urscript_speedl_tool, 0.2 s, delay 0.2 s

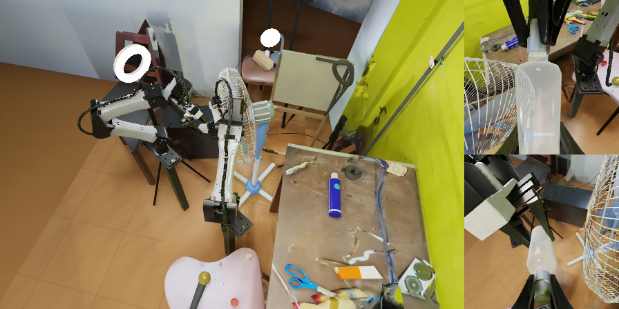R -72 816 632, -44 69 57, 88 21 43, 17. L -114 882 681, 74 45 -50, -62 18 -76, 37. Camera 1127, 0 85 53, 100 0 0

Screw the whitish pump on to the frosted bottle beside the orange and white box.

speedl(in_tool([0.001, 0.001, -0.004, 0.00, 0.01, 2.06]), a=5) # right
rq_move(255) # right
speedl(in_tool([0.000, 0.000, 0.000, 0.00, 0.00, 0.00]), a=5) # left
rq_move(255) # left
